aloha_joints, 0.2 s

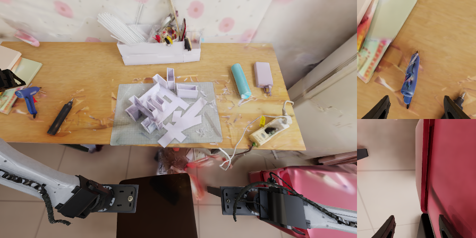R joints -99 170 49 39 -1 -102, -33 -490 422, 0 -15 -99, 6 -99 15, 59. L joints 50 127 114 -51 14 25, 371 634 859, 45 18 -88, 38 -93 1, 73. Camera 56 -1 1291, 40 1 -92, 2 -100 -1
[0.877, 2.209, 1.987, -0.899, 0.238, 0.431, 0.78, -1.727, 2.966, 0.862, 0.682, -0.022, -1.780, 0.64]

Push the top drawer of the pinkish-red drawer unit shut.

[0.877, 2.209, 1.987, -0.899, 0.238, 0.431, 0.78, -1.732, 2.994, 0.881, 0.877, -0.072, -1.781, 0.65]
